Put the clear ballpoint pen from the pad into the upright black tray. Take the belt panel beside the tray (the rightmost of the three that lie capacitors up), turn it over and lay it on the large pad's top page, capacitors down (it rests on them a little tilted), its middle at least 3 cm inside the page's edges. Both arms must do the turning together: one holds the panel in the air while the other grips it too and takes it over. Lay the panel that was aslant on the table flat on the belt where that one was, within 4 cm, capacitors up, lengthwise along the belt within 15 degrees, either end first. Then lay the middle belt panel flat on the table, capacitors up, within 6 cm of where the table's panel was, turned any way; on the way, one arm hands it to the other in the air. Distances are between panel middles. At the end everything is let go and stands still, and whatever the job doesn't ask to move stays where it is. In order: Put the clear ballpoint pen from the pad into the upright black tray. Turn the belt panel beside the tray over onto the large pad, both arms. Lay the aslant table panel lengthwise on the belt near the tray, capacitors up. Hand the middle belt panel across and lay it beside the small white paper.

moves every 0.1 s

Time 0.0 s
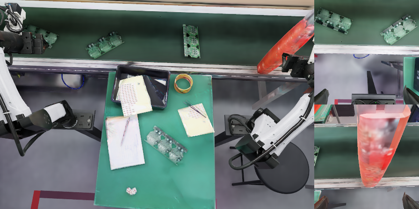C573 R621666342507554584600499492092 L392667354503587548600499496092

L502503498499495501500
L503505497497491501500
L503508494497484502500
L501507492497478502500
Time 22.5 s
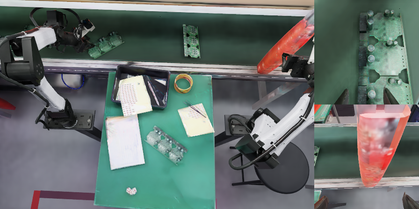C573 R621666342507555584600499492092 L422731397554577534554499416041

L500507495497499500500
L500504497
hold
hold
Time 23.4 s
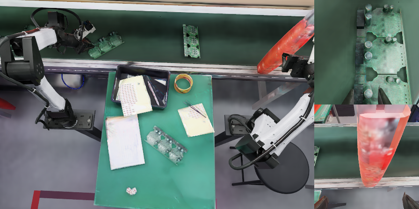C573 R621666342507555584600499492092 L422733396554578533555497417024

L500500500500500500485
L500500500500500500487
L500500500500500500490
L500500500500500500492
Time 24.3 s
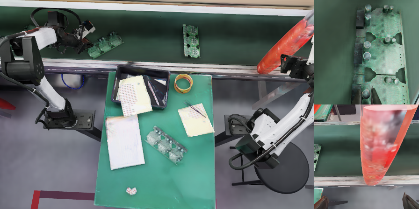C573 R620667342505556583600501493092 L422732395554578532555496417010

R484494497501489499500 L499459513508500501491
R477495496500485500500 L500452512509501500491
R471496496498481501500 L506455502512502502491
R468496497498480502500 L511463492514504503491
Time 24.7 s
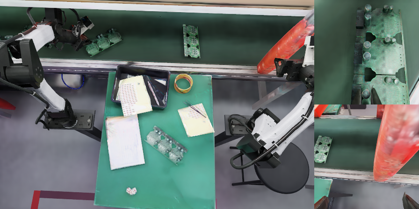C573 R614669340492560580600505507092 L422725395552578534555500416010

R465496498498479502494 L518468483517506505491
R464497497498480503494 L520472480519508507491
R465502498497482505488 L522472480522509509491
R466507498495484507491 L522471480524510510491
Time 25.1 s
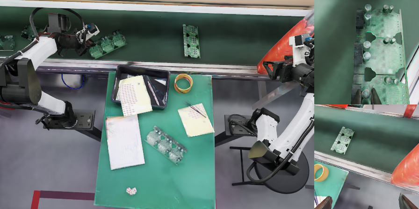C573 R601670340471562573595509530081 L429719388551574543547518414010

R468508499494485508487 L521472479524511510491
R470509501494486508491 L520472478524511511491
R471508502494486508487 L520471479524512511491
R469508501494486508491 L521468481524512512491
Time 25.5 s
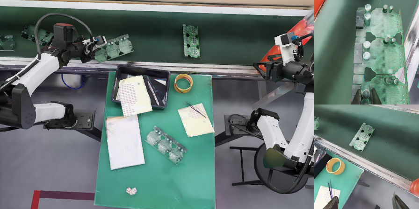C573 R591672340454563563587517547064 L437713379551568552532541415010

R467507501494486507488 L520465484524513512491
R466506501495485508492 L520463485523513513491
R468506501494487507492 L519460488522514513491
R468506500494488506495 L519458490520514513491
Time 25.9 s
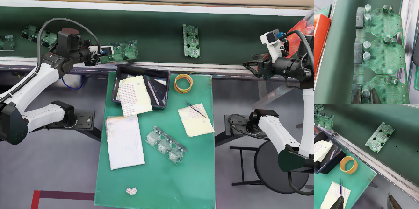C573 R580674342440561551576524561052 L445706372553565555511559420010

R474504499495491505500 L514459497517511510491
R474504498495491505500 L519453500517512510491
R470505499495489505500 L523454497516514511491
R464507498494487505500 L528453494516518513491
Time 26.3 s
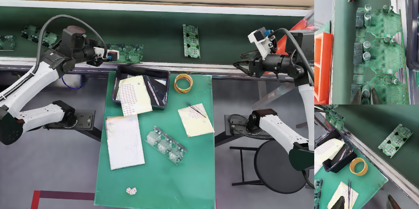C573 R572675342432560543567527569050 L451699369554565554494566425010

R461508497494487505500 L527456494515518514491
R460507496494487505500 L527457493515519514491
R460506495494488504500 L528457493516519514491
R459507495494488503500 L529457492516519514491
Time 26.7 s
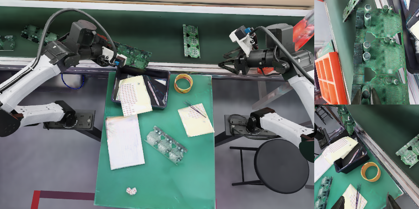C573 R557677343423558526552534579050 L463689363555570546464569438010

R459506494494488503500 L528458492515519514491
R459504494495489503500 L527459492515518513491
R458500495497490504500 L528458492515519513491
R457496494499491504500 L528459491515519513491
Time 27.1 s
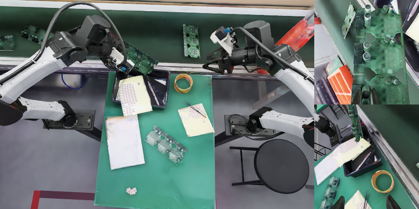C573 R542680342418556513539538584050 L472681357552575541440566454010

R457494494499491504500 L528460491516519512491
R457494495499492503500 L526464490515518512491
R460493497500494503500 L522468491514517512491
R471493498500496502500 L516474495512512508491
